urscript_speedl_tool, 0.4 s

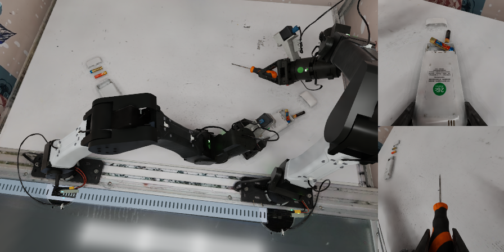R 222 606 415, -72 62 31, 67 54 51, 24. L 221 706 268, 77 43 47, 52 0 -85, 54. Camera 719, 0 93 38, 100 0 0

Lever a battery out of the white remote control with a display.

speedl(in_tool([0.078, 0.050, 0.098, 0.47, 0.10, -1.01]), a=5) # right
rq_move(230) # right
speedl(in_tool([0.001, 0.000, 0.000, 0.00, 0.00, 0.00]), a=5) # left
rq_move(134) # left
